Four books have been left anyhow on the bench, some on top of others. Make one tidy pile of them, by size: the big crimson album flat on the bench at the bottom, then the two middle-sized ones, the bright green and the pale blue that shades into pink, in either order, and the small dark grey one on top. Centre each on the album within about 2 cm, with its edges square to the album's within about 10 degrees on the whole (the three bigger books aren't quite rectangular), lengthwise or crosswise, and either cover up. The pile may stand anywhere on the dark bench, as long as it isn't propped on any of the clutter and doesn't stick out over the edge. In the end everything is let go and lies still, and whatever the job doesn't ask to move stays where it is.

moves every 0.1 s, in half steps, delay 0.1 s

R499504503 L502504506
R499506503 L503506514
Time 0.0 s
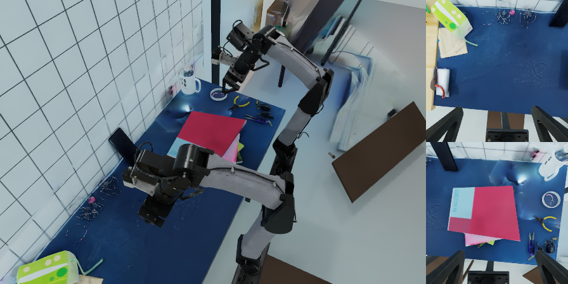C548 R512684491456588519537498593092 L459687362458590516536500593092

R495522510499498503500 L508522544503502501500
R490538520497498505500 L513532571506502504500
R484554528497496509495 L522542602509500509495
R477554533499492517495 L522540621511496515495
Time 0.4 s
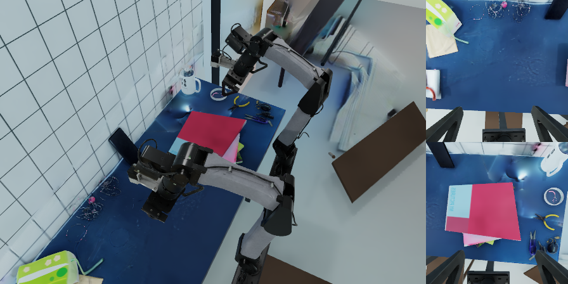C548 R513690493459589517539500592091 L462694371463591517541499591091

R471552533501488523495 L516542632515492520494
R466550537504486524500 L509544634517488520500
R462548538504486526500 L504544633520484521500
R462548538504486526500 L502542639522484520500
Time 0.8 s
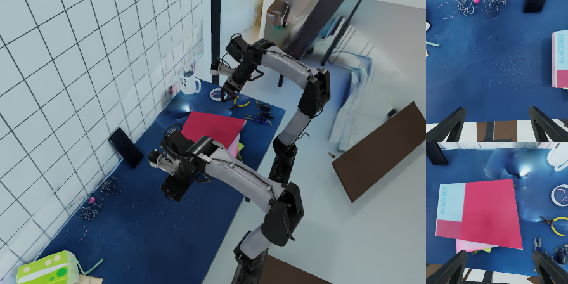C548 R511703498456589514538505592086 L469705393462590522547498588085

R462548538504486526500 L499548644521484518500
R460552539504486526500 L498554646520486516500
R459556541502486525500 L501554647520486516500
R460562543501486523500 L501550649523488518500
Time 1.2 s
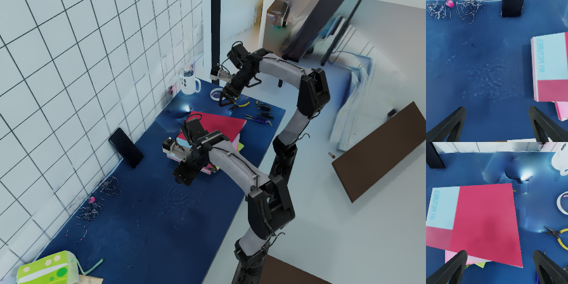C548 R508715504448585511535509593086 L475717418457586527548496588085

R460562543501486523500 L504550651523490518500
R461560540501486523500 L506550650522490516500
R463550535503486522500 L504540633522490514500
R466540532503486520500 L501524622522492514500
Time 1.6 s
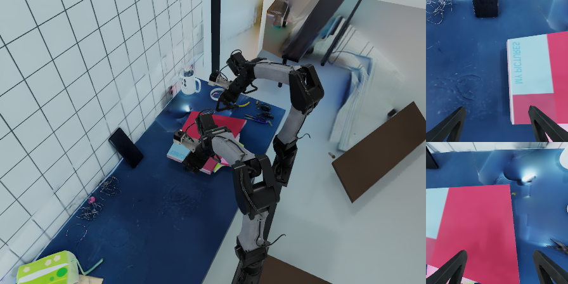C548 R506726510443582508532513594086 L479730436455584529548495587085

R472522522504488518500 L491492592524492515500
R477510514503490514500 L487478568522492514500
R484502503502492512500 L484472541516492511500
R489500499501494508500 L486474528511494509500
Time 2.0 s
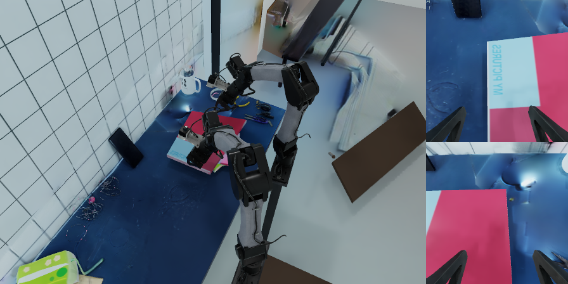C548 R502730514439579508528513595086 L480734448451581534547492588085

R492502496498494507500 L488478521509494508500
R494504496497494505500 L489480518508496506500
R496504495497494505500 L491482518508496506500
R497504497 L491482518506496506500
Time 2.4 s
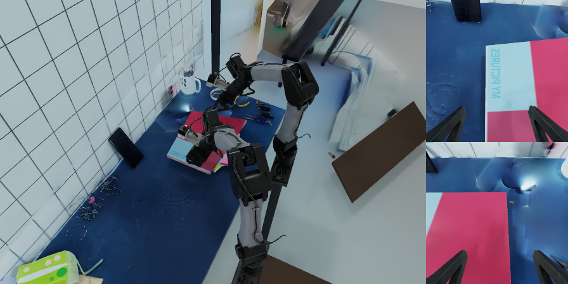C548 R502730514437577507527513596086 L479733449450580535547491588085

R499504496 L492484515506498504500
L495490510
L499496504
hold
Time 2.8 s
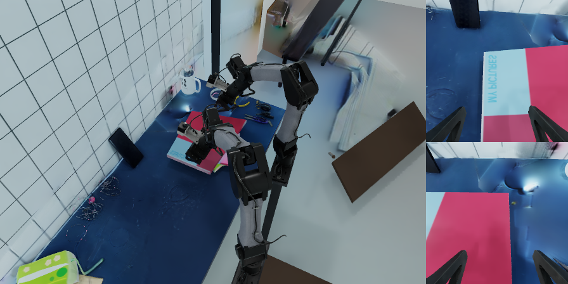C548 R502730513436577505525514596086 L478731451449578536546489588085

hold
hold
R502512499 L503518495497500499500
R501524497 L503536489
R503542497 L504554486
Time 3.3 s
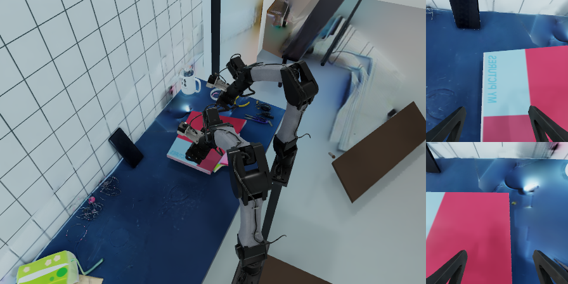C548 R502732513436577505525514596086 L478731451448577537546489588085

R502550499 L504572482495498497500
R501546502 L504572482493498498500
R497538505505502503500 L504564486
R494522513502502506486 L502546487505500496487
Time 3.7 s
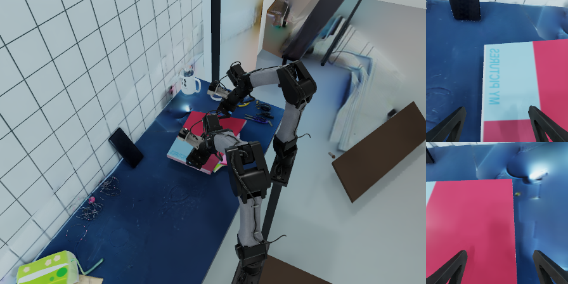C548 R503740511437578503525516595086 L478739450448578535545490589085

R492514520496502508486 L500534487513500494487
R494508521485502507480 L499526484520500489480
R497506516477500508486 L500516487527502487486
R493496517474498511481 L496506487534502482482
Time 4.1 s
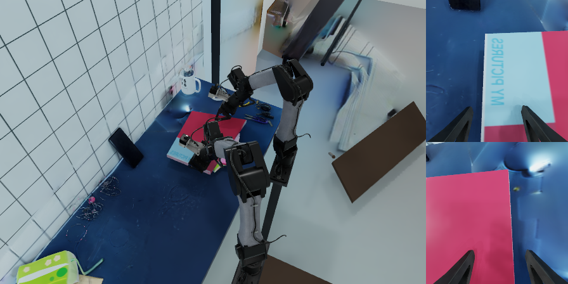C548 R504746513436577500527523594060 L479747448450578538545485588059

R492490515468498513488 L496498487540502480489
R493490504470498510490 L498500488535502480490
R494494496472496509495 L504502492530504482495
R494496489481496506500 L508512493518504485500
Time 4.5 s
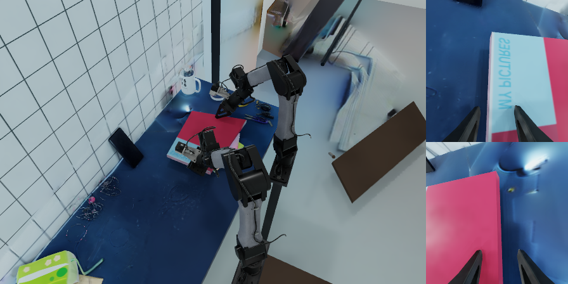C548 R503747517432573491526535590045 L477747448454573550542468585044

R494502489489496504500 L511522490509504489500
R497508478489498499500 L519528494503506489500
R497516467486498496500 L525534498501508489500
R503522457481498494500 L530536503500510487500
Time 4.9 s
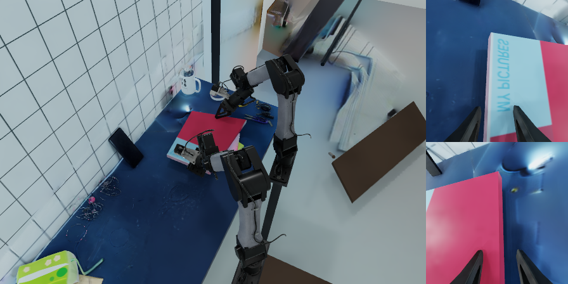C548 R503747516430570488524539589045 L477748449455571554541463583044

R506528449478498491500 L535538503499512485500
R507532432471496489500 L546536510501516483500
R509536419464494487500 L555534520503520482500
R511536399455492485500 L565518537511528482500
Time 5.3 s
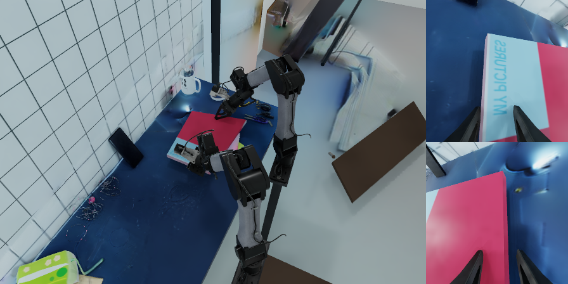C548 R502748513428568485522543588045 L477748450455570555541461583044

R515534387448490484500 L578504556518534479500
R518526384446490482500 L584480573527538480500
R516518370440486484500 L590454592539544483500
R516518370440488484500 L590456592539544483500
R516518372440488484500 L589456590537544484500
R516518372440488484500 L589456590537544484500
R516518372440488484500 L589456590537544484500
R516518372440488484500 L589456590536544482500
R516520372440488484500 L589456590536544482500
R516518372440488484500 L589456590537544484500
R516518372440488484500 L589456590537544484500
R506498374439486493500 L589410609551546487500
R498478374439486501500 L587362629566550495500
R487448384446484510500 L585332630571548497500
R476418396451482518500 L582300631577548502500
R477408392453482518500 L580294625574548501500
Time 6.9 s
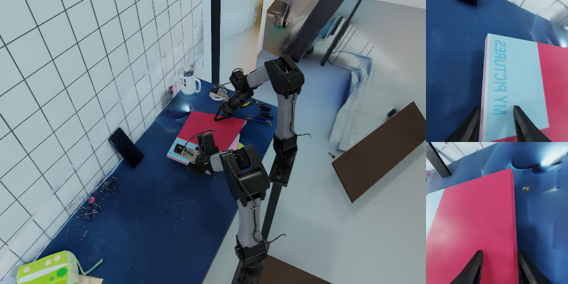C548 R502748512428567483521545587045 L477748450455570555541461583044

R476400390453482518500 L578286621574548501500
R475410369455480517500 L573304592568550501500
R475428350454480515500 L566328564560550503500
R468442321456476515500 L551340534561552505500
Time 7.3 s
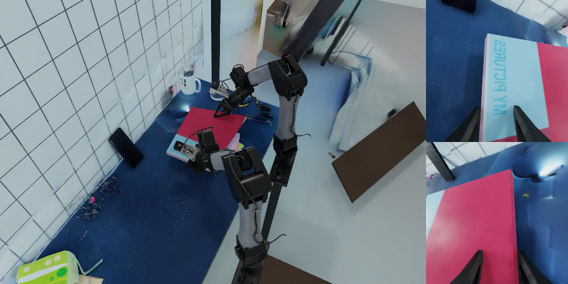C548 R501741511426566486521543588045 L476742449455569557541460582044

R464454297458474514500 L542352511561552507500
R457456289461474515500 L537366496559554508500
R454450294464474518500 L535370497558556508500
R452444301467474522500 L537380496556560509500
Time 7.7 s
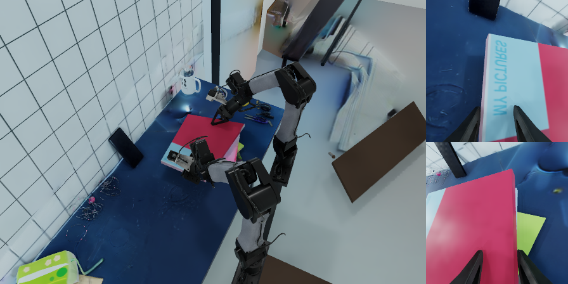C548 R497740493427566484520543588045 L471741432455570555540460583045

R448440306470472523500 L538392494551562508500
R447434309472472524500 L543402490549564507500
R446428312473474528500 L547412489546566506500
R442416313475474532500 L551420487546568504500
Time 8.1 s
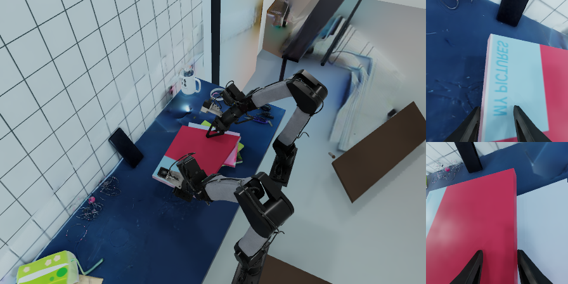C548 R492740475427566484519543588045 L465740413455571555539460583045

R436406315476476535500 L552428487545570502500
R432400314473476539500 L557434487546570499500
R428392315472478543500 L561442488546570497500
R418372312468480549500 L561442492549568494500
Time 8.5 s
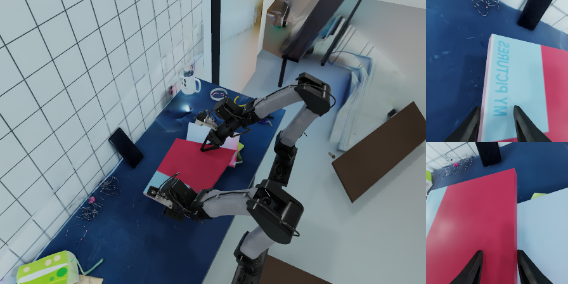C548 R487740458427566484520543588045 L460741397456571554538460583045

R408350312465482554500 L558440496551566494500
R404348307462484557500 L559444499554564492500
R397340307459486560500 L556448504558560491500
R398346321458486563500 L554462522562560496500
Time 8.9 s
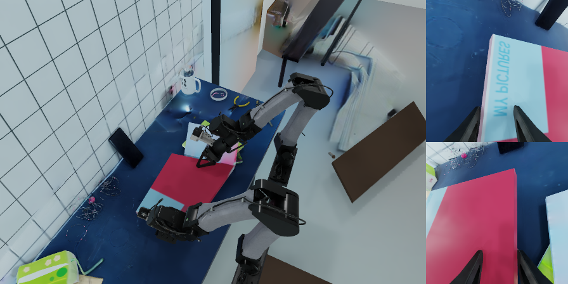C548 R484742440428568485522544587045 L456742379457573553537460584045

R399354331456486565500 L558478534566558497500
R410378355458482565500 L573504556569556492500
R417398372460480564500 L587526570571554487500
R420388387460478564500 L592522587571554487500
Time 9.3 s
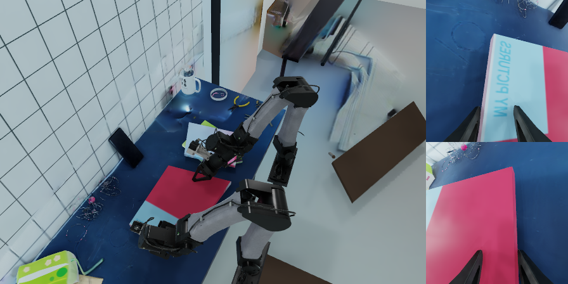C548 R479749429428568486526545585046 L451746368456574552540464585045

R429384395462478563500 L599522595573552484500
R432372396464476563500 L605512600570550483500
R427356394461476566500 L592480600565544487500
R423346389460474568500 L582462599565542493500
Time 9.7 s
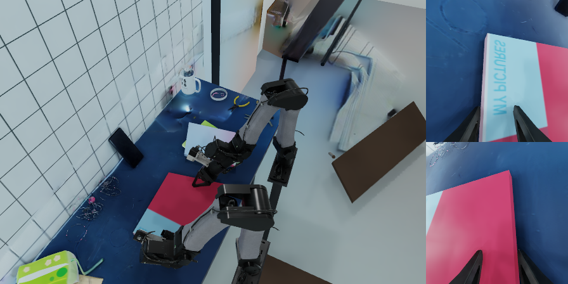C548 R480756430428569489529543586046 L453756368461572557543459581045

R425348388459472566500 L585468598563540487500
R430354386458470565500 L593476595562540484500
R430356384460470564500 L595478595561540480500
R434356385460470562500 L597474596561540480500
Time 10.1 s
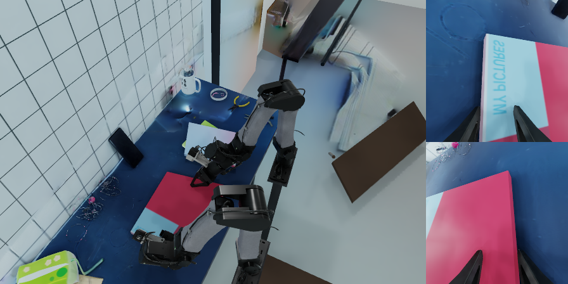C548 R478756430425566490528544585046 L451757369458570558546461580045

R438356384461468559500 L599470595561540480500
R442358384460468558500 L604470596560540478500
R442358384461468555500 L604470596559540476500
R442358384461466555500 L604470596559540476500
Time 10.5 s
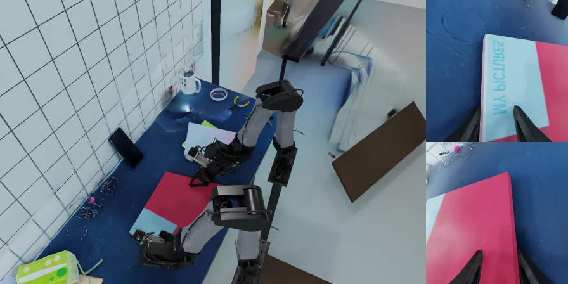C548 R477756430424564491528545585046 L450757369457569558547461580045

R444358384461466555500 L606470595559540476500
R444358384461466555500 L606470595559540476500
R444358384461466555500 L604470596559540476500
R444358384461466555500 L606470595559540476500
R444358384461466555500 L604470596559540476500
R465414421475478534509 L587484572546530478509
R485470456489490512509 L570498551532522483509
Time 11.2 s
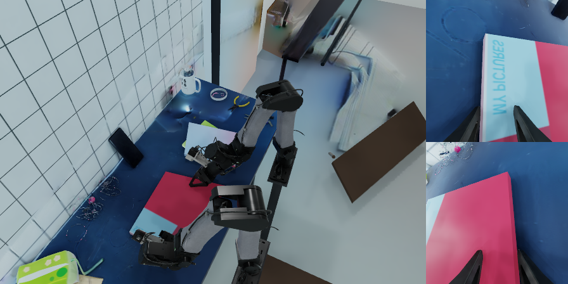C548 R477756430424564490527545585048 L451756369457569559547461579047

R493480485498498507523 L546492529520514491523
R503490516506510500518 L522488508508506499518
R495464516505510503510 L521472506506506498510
R487440517506512504500 L520458502
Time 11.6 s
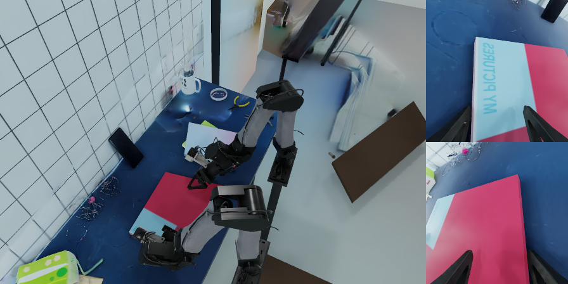C548 R477755428423562488525547585071 L451755371459566563549458576071

R488412515506510504500 L520428504503504497500
R485386511504510507500 L522404508506506498500
R492378522506508506500 L534402520504504494500
R504386532511506501500 L549412534504502486500
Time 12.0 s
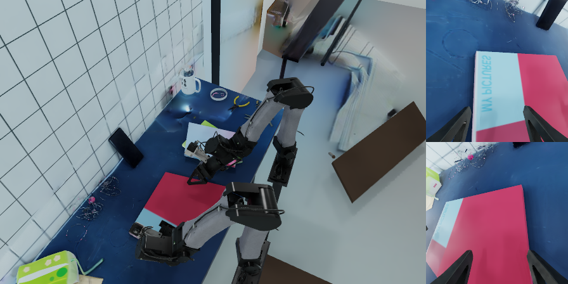C548 R476745428422562487524548585072 L449744370456566562550460577071

R523424558514504491500 L568450564499498484500
R536454577516500486500 L577480586495492485500
R550488593517498482505 L584504605492486488500
R558506599519496481505 L582520607487478487500
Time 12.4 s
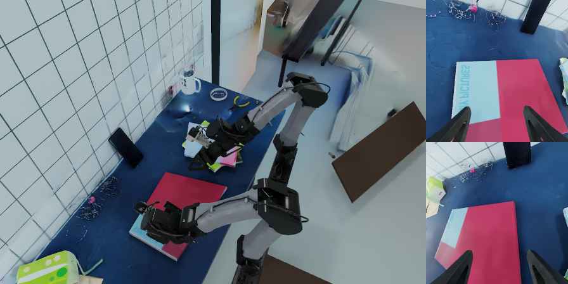C548 R479734437423564492527544586073 L456734382458568560552464577071

R560510598517492482500 L563514612487472494500
R563512595517490482500 L540502613487466500500
R556502591518488485500 L537504604486462503500
R553494588518486490500 L535506598482458504500
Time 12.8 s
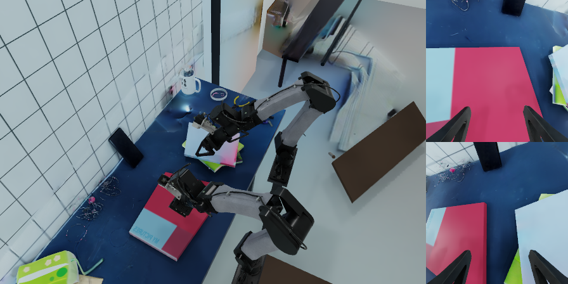C548 R487735457429570498532535588076 L472737407460577550550472582071

R546486588518486492500 L532498601484458508500
R542480587518486492500 L532494601484460509500
R539484586518484490500 L534494601486462509500
R534482590516484492500 L539498597484464509500
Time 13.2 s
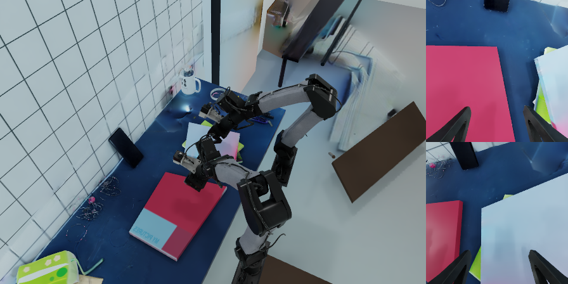C548 R495736474434575501533528590076 L480736431451578540542481589071

R529482594517484494500 L542500600485468507500
R529486594517484494500 L545500603485470507500
R523484581518484496500 L539502586487474504500
R517480570518486498500 L535504568489478504500
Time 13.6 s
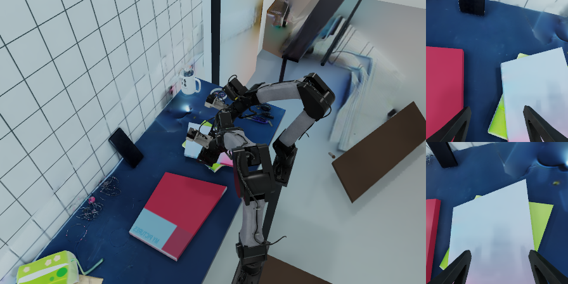C548 R500737489436577504533522592076 L488735453445576534535484592071

R506478544515488499500 L520506527488482502500
R501478527511490501500 L508508499487486500500
R496476512509492501500 L499512477485490501500
R496478508506494500500 L495512472485492501500
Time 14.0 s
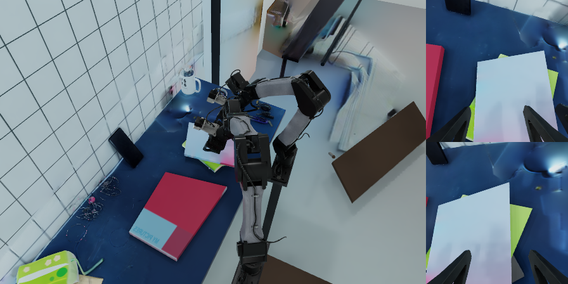C548 R502737496437577506529517594076 L492734464442575532529483594071

R494478506 L497514473485496501500
R494478506 L498514475487498500500
R494478506 L498512475487498500500
R496478506 L498512475487498500500
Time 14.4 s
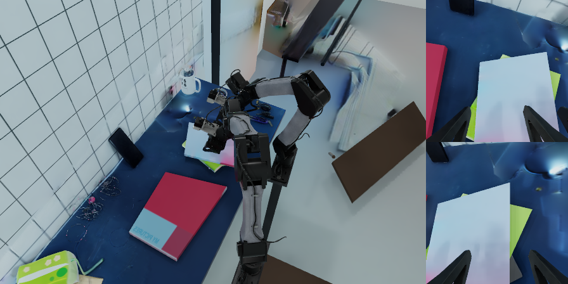C548 R502737496437577506527515595076 L492734463442576529527484595071

R496480506 L499512479489498499500
R499490503 L499508485492498501500
R502496499 L499506492
L499504496
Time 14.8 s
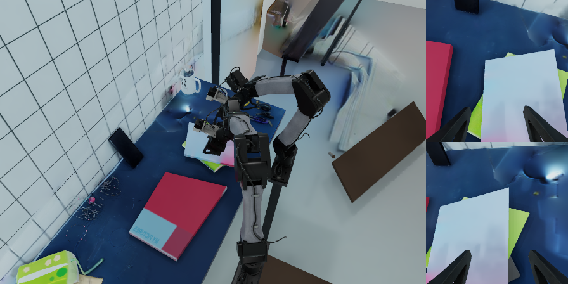C548 R502735497436577506527515595076 L492735461442577526527488596071

hold
hold
R499496503
R499496503
R499496503
R499496503
R499496503
R499496503
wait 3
R500514500503504501500 L498516501
R502528499504506501500 L497530499501502502500
R501546497507508502500 L495548497499504503500
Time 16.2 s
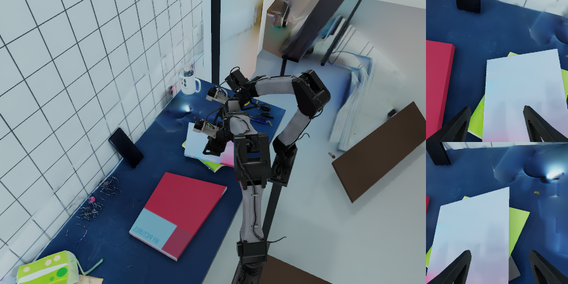C548 R502734497436577507527514595076 L491736460441577525526489596071

R504566492506510500500 L492564496499506504500
R504568492506510500500 L491566497499506504500
R499558498509512503500 L489558499499506504500
R498546507504510505488 L491536503507506502492
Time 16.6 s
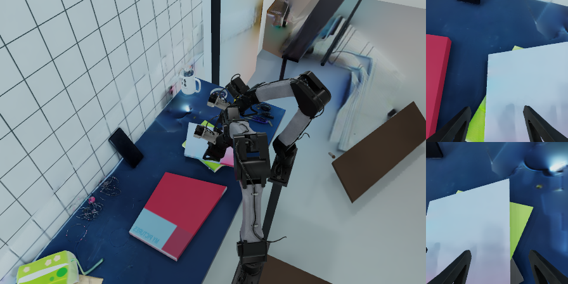C548 R503742496437577510529511595076 L491744459441577524527490596071

R499540509496508506488 L492522503513504500492
R499534515489506506480 L493514498518504498483
R501534510483502506487 L491506497522504495487
R504532505475500508482 L491496497529504492482
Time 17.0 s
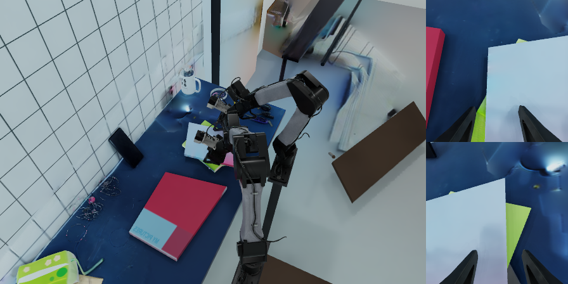C548 R502746498436576512532512594052 L491751458441576528528487595052

R501526502472498511488 L490490495533504491488
R495520497475496513489 L492494496530504490489
R489514497479494513495 L496496499527506491495
R487512492487494511500 L499506503518506490500
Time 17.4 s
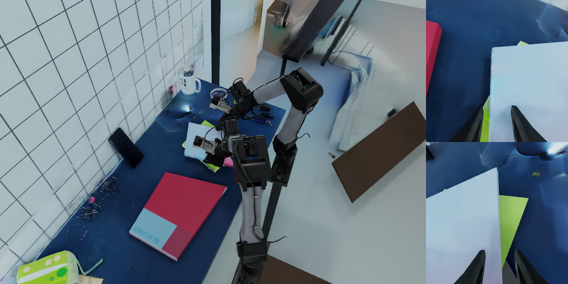C548 R504749499434575504533524591037 L490751458442573537527475593036

R489518491490494508500 L499518498509506491500
R494524481491496503500 L506522504505506490500
R499534471487496500500 L509526509503508491500
R504538461485496499500 L515528514504508488500
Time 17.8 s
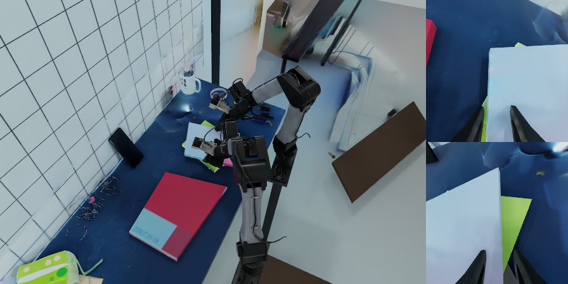C548 R503750499433574502532526591037 L490751459443572540527471592036

R509544453480496496500 L519530519504510488500
R513550439475494494500 L526528527508512485500
R516552429470494493500 L533526535509514482500
R520554415463490491500 L538516551517518482500
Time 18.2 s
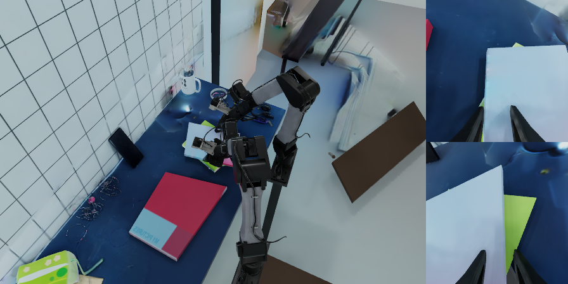C548 R502751498432574501531528591037 L490751460443571541527470591036

R525556403456488489500 L547504566525520479500
R526552401454486490500 L551486578533524478500
R524546395453484491500 L556466593542526480500
R525544397453486492500 L556468593540526480500
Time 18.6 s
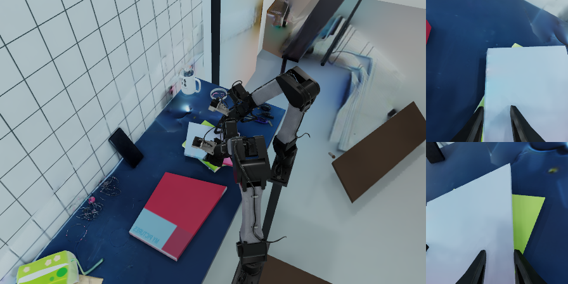C548 R502751496431573498529530591037 L490751460443571541527469591036

R525544397453486492500 L556468591540526480500
R525544397453486492500 L556468591540526480500
R525544397453486491500 L556468591540526480500
R525544397453486491500 L556468591540526480500
R525544397453486491500 L556468591540526480500
R525544397453486492500 L556468591540526480500
R525544397453486492500 L556468591540526480500
R520536394452482495500 L558440599547526482500
R516526391453480499500 L559412607556526484500
R502500400457478504500 L554382606559524487500
R491476410461476511500 L550354606562522490500
R493464410463478510500 L549344602562522490500
R492454408463478510500 L547336598560524490500
R491464385464480506500 L537344574558528491500
R490482364463480502500 L527360550554530492500
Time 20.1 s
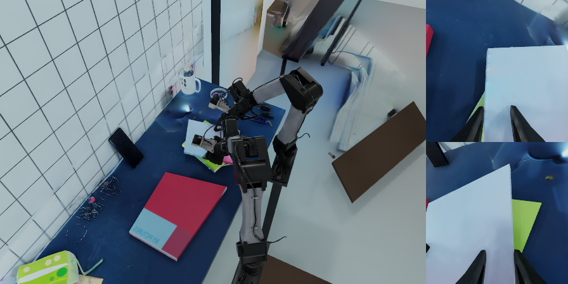C548 R501746496430572500529528591037 L490747460442570542527468591036

R471486337466482505500 L511372515555536494500
R458492318469484508500 L502384493554542497500
R448492306470490510500 L492396477552546499500
R439484312472496516500 L487394481556550503500
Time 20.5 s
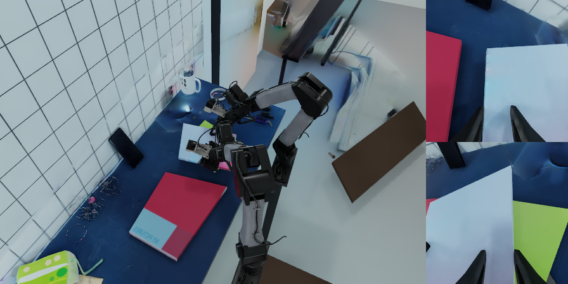C548 R495742479430571499526527593037 L483744443444572541527469591037

R424468317471502520500 L485396482557554506500
R410454319471506527500 L486396484556560511500
R408448318467510528500 L487402481552562512500
R401442316464512531500 L489408480549566513500
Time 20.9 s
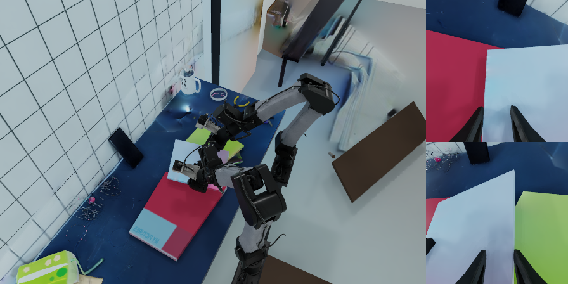C548 R487742455430572501530527592037 L474745420448574542529470591037

R401440318466514530500 L494418477546568510500
R405442317465518528500 L499432471543570509500
R407448316463518529500 L508442472542570505500
R411454315463518529500 L516456473541572503500
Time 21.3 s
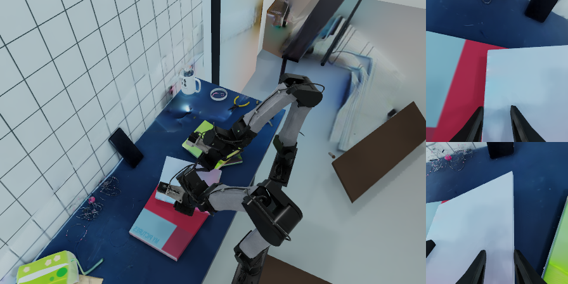C548 R478742433430571507537528589037 L464745398451575544531468590037

R422464334463516527500 L530470494542572501500
R431468350463512527500 L540480512544572498500
R443466380463508527500 L550478549545570502500
R451464396463502527500 L553472569546564504500
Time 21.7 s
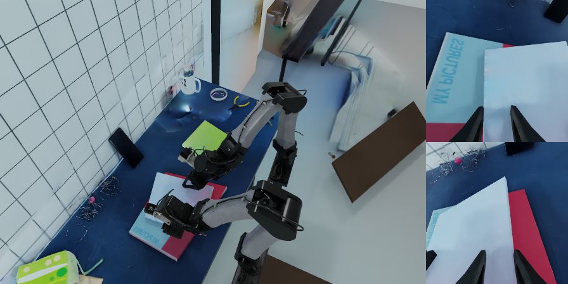C548 R472743420429569512544529585037 L459748384455576546534467588037

R455456410465496527500 L555460583544560506500
R456450411463492527500 L552454586546554506500
R459450408465488527500 L551454584546550504500
R460452406464486525500 L549454585544548504500
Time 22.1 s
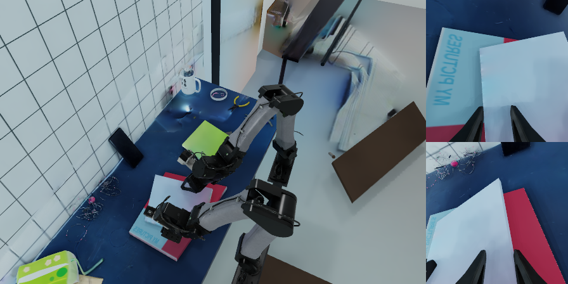C548 R471744419429569517548530582037 L459750384458576550540466585037

R460452406464486525500 L549452583544548504500
R460452406464486525500 L549454583544546504500
R460452406464486525500 L549452583544546504500
R459452404464486525500 L549452583544546504500
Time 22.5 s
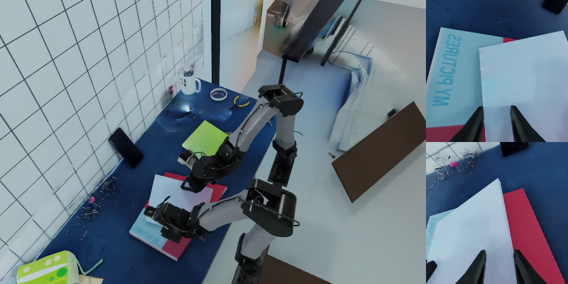C548 R471744419429569517549530582037 L459750384459576550540466585037

R462462405464488525500 L546456582543548503500
R465472406466492524500 L544456582542550501500
R469482407466500524500 L542458581542554499500
R471488406465506522500 L537452580541558497500
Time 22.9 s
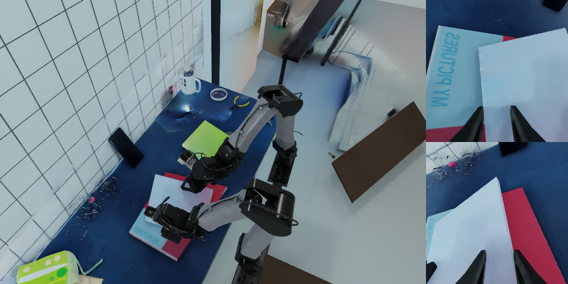C548 R472746419430569519551529581037 L460751384461577550542466584037

R470490409464514525500 L538448582543562496500
R469488413462518525500 L541446585547564495500
R470488417464516525500 L551450589549562494500
R470484422465512527500 L559454588550558492500
